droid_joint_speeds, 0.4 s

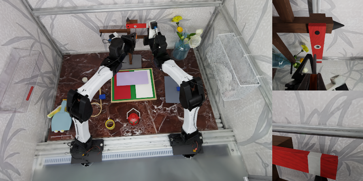R joints 21 115 95 24 9 -1, 591 -110 358, 98 20 8, 20 -98 0, 0. L joints -33 112 103 9 -2 -90, 520 -25 382, 86 -51 -1, 1 0 100, 12. Camera -135 4 987, 45 -2 -89, -7 -100 -1

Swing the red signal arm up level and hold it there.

[0.00, 0.00, 0.00, 0.00, 0.00, 0.00, 1.00, 0.03, 0.07, 0.10, -0.03, 0.03, 0.00, 1.00]
